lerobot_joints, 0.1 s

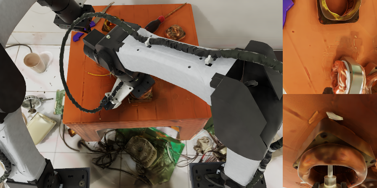R joints 49 114 89 -69 16 -78, 269 -12 67, 16 -25 -96, 79 61 -3, 24. L joints -9 119 105 -65 12 8, 436 147 113, 16 -25 -96, -31 -93 19, 0. Camera 23 8 615, 37 -3 -93, -4 -100 2
{"right_j1.pos": 49.1, "right_j2.pos": 114.5, "right_j3.pos": 88.8, "right_j4.pos": -69.2, "right_j5.pos": 16.3, "right_j6.pos": -77.9, "right_grip.pos": 25, "left_j1.pos": -8.7, "left_j2.pos": 119.0, "left_j3.pos": 105.4, "left_j4.pos": -65.0, "left_j5.pos": 12.4, "left_j6.pos": 7.5, "left_grip.pos": 0}

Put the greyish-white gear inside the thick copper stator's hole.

{"right_j1.pos": 48.9, "right_j2.pos": 115.1, "right_j3.pos": 86.7, "right_j4.pos": -65.6, "right_j5.pos": 15.6, "right_j6.pos": -77.7, "right_grip.pos": 21, "left_j1.pos": -8.7, "left_j2.pos": 119.0, "left_j3.pos": 105.4, "left_j4.pos": -65.0, "left_j5.pos": 12.4, "left_j6.pos": 7.5, "left_grip.pos": 0}
